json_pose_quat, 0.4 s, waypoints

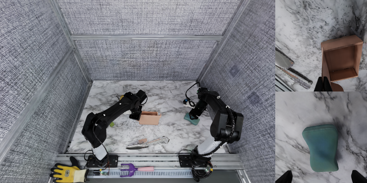R 298 -366 84, -1 0 -100, 71 -70 -1, 85. L 255 71 130, 4 -15 -99, 96 -27 8, 2. Camera -124 72 881, 64 0 -77, 0 -100 0
{"right": {"position": [0.298, -0.366, 0.084], "rotation": [0.001, -0.923, -0.385, 0.008], "gripper": 0.085}, "left": {"position": [0.255, 0.071, 0.130], "rotation": [0.073, 0.797, 0.599, -0.032], "gripper": 0.002}}

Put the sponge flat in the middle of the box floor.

{"right": {"position": [0.294, -0.375, 0.082], "rotation": [0.002, -0.913, -0.408, 0.005]}, "left": {"position": [0.256, 0.069, 0.130], "rotation": [0.071, 0.796, 0.600, -0.036]}}
